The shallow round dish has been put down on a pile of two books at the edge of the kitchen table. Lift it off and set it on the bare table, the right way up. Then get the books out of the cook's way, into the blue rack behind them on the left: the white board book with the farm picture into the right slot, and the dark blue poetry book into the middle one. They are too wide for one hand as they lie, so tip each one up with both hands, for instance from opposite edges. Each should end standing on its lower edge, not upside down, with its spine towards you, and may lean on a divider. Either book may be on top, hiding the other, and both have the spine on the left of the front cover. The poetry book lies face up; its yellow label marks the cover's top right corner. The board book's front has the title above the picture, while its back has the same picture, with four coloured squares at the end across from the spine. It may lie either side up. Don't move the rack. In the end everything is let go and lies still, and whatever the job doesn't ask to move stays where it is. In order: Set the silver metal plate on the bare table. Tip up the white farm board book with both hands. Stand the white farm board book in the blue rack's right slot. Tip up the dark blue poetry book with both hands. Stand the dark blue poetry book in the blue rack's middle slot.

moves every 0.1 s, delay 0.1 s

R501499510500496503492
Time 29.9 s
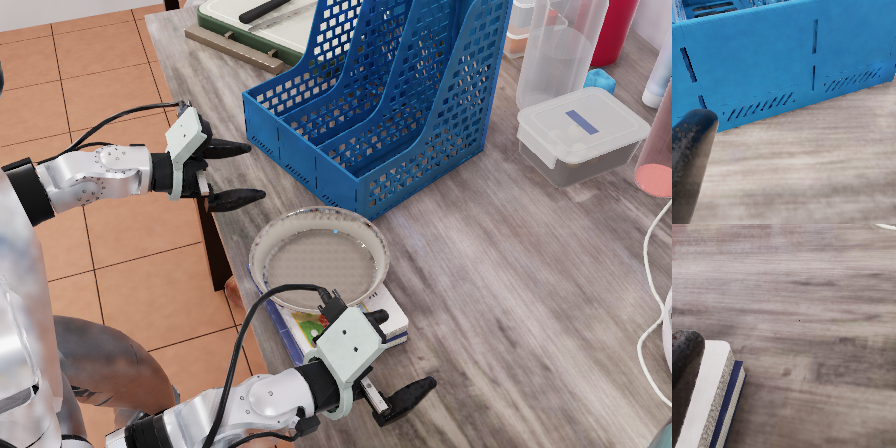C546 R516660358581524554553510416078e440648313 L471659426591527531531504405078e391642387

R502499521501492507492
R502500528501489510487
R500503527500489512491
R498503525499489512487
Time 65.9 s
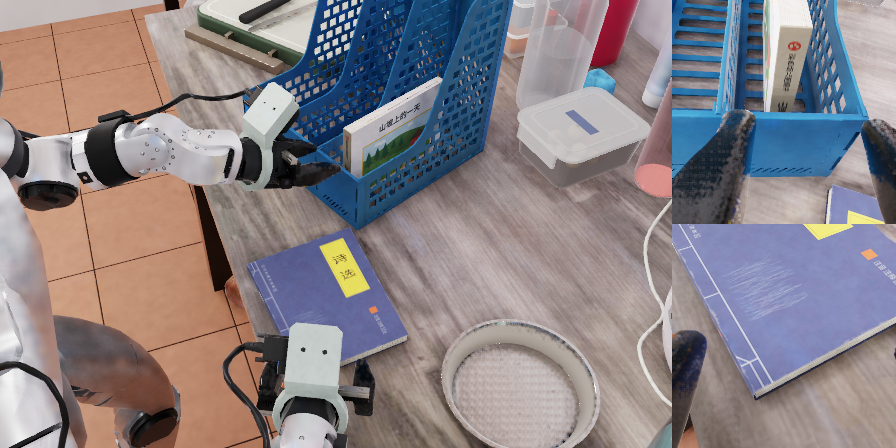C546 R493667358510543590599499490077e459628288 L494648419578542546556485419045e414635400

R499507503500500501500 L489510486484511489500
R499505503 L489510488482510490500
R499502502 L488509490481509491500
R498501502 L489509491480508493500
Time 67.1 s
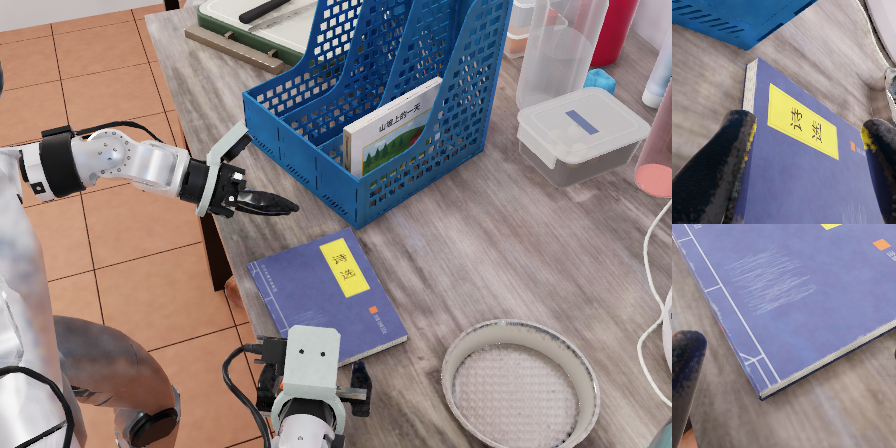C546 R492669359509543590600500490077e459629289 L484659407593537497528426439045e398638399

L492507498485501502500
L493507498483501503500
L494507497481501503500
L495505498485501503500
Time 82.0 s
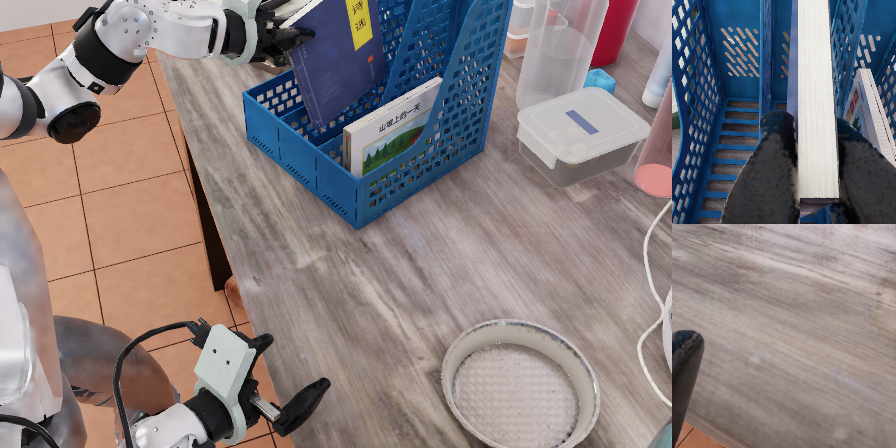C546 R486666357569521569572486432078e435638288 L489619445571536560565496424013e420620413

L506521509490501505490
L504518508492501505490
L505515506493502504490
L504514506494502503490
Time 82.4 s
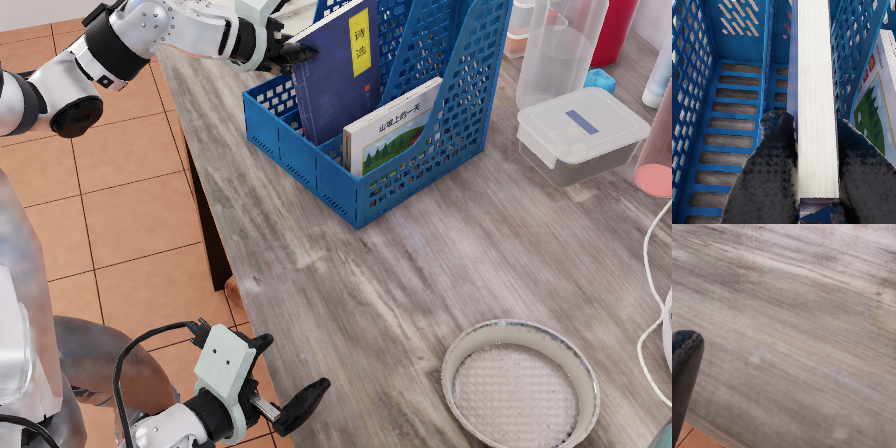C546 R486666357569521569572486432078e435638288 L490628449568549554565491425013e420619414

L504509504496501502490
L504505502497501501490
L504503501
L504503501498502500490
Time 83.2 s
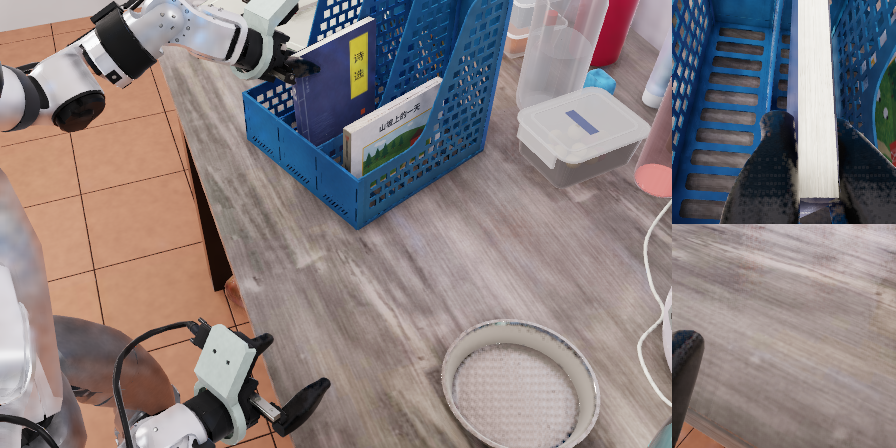C546 R486666357569521569572486432078e435638288 L490636452566557549566488426013e421617415

L502501499
L501501498
L501500498
L501501497
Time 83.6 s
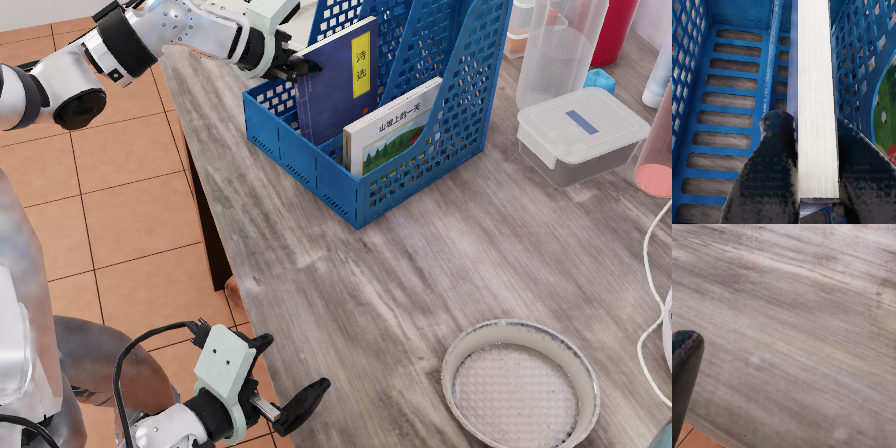C546 R486666357569521569572486432078e435638288 L491636452566557549566487426013e422617415

L501500498
L501500498
L501500498
L501500498
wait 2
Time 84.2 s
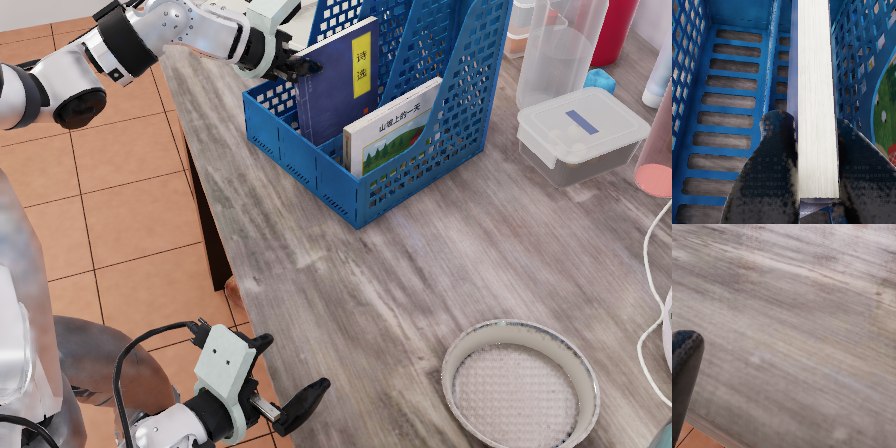C546 R486666357569521569572486432078e435638288 L491636452566557548565487425013e422616415

L500500499499501500534
L500500499499501500534
L500500499500500500527
L500499499500500499507
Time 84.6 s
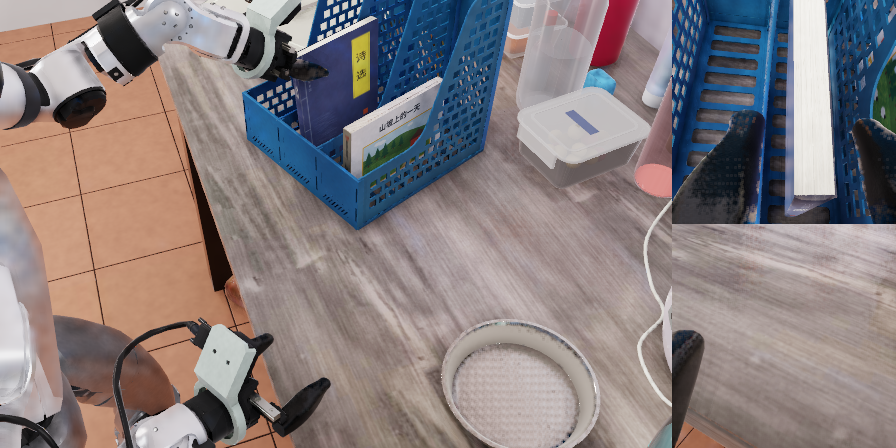C546 R486666357569521569572486432078e435638288 L491636452566558547565487425041e421617415

L490490490504500496500
L480481481507500492500
L474471475509500489500
L474465473510501487500
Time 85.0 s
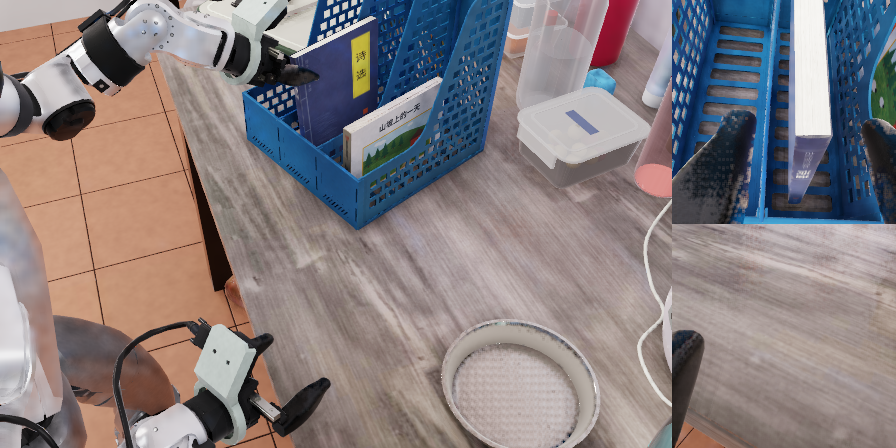C546 R486666357569521569572486432078e435638288 L486634448568553550565488425045e417621414

L483475482506501490500
L492486491503500494500
L498496499
L498502500
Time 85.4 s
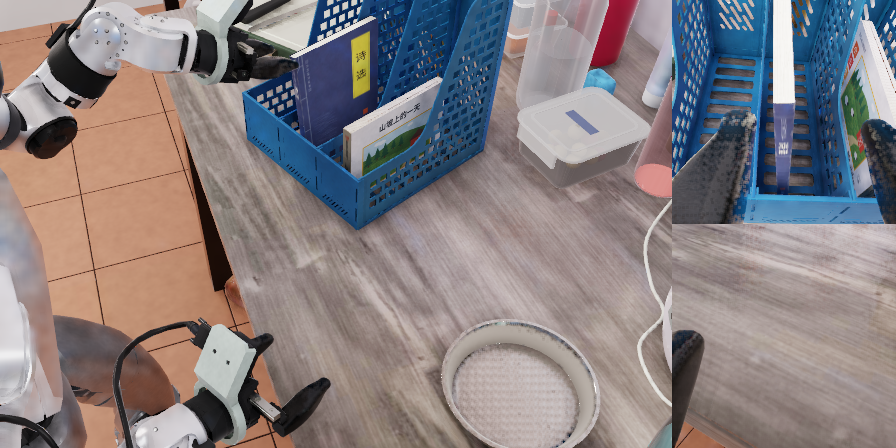C546 R486666357569521569572486432078e435638288 L481626442574542553562488423045e411626413

L498503501
L498503501
L499502501
hold
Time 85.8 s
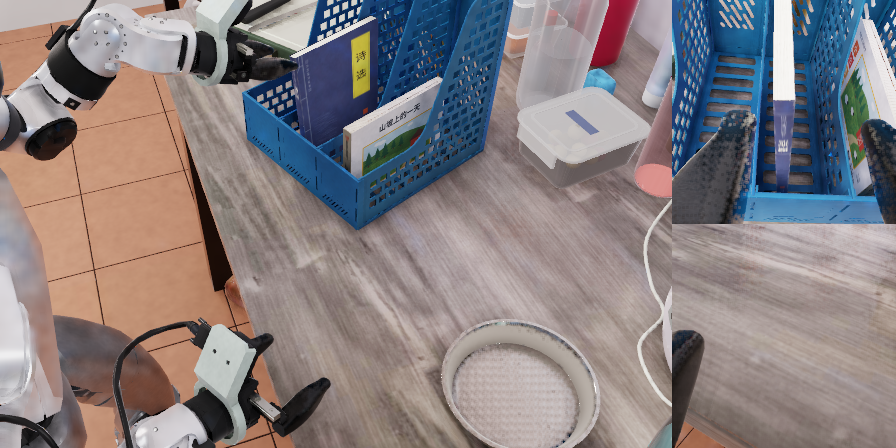C546 R486666357569521569572486432078e435638288 L481626442574542553563487423045e411626412

hold
hold
hold
hold
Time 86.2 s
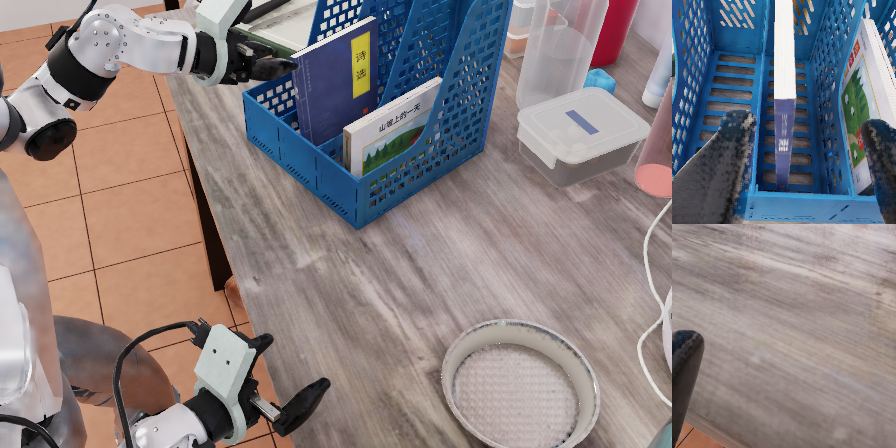C546 R486666357569521569572486432078e435638288 L481626442574542553563487423045e411626412

hold
hold
hold
hold
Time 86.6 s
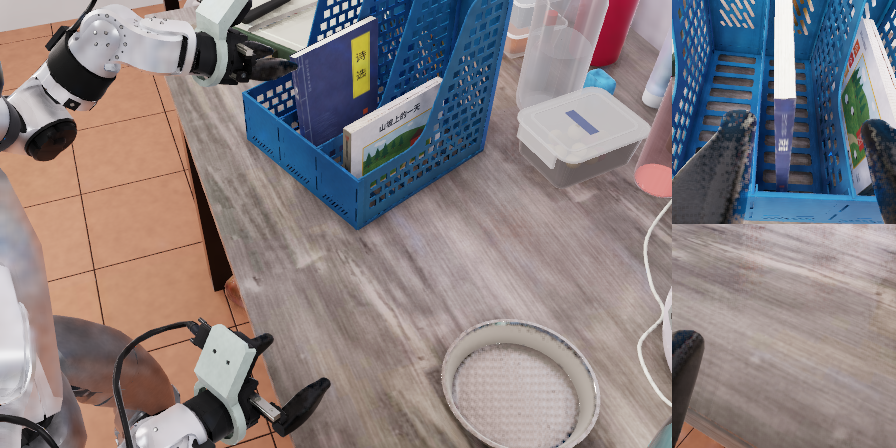C546 R486666357569521569572486432078e435638288 L481626442574542553563487423045e411626412

hold
hold
hold
hold
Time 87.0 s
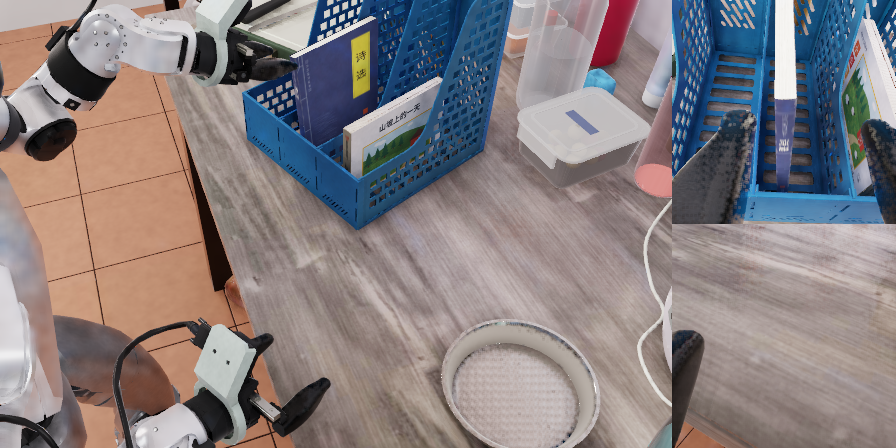C546 R486666357569521569572486432078e435638288 L481626442574542553563487423045e411626412

done
